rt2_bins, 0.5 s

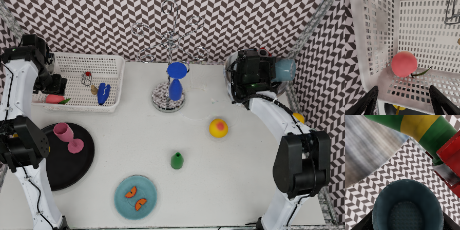R 509 -386 233, 50 -84 -22, 65 20 73, 78. L 494 423 122, 19 20 -96, 4 -98 -20, 83. Camera -12 4 851, 49 -4 -87, -2 -100 3

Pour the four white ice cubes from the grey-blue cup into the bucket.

0 121 123 127 164 73 110 156 128 128 128 128 128 128 30
